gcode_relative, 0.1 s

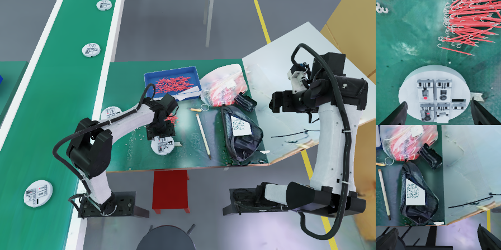R 274 -353 299, 45 1 -89, -1 -100 -1, 92. L 282 94 47, 1 -2 -100, 15 -99 2, 73. Camera -82 -19 855, 46 0 -89, -3 -100 -1

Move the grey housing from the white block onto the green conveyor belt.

T2 G91 G1 X0.0 Y0.0 Z0.0 A0.0 B0.0 C0.0 S73.6
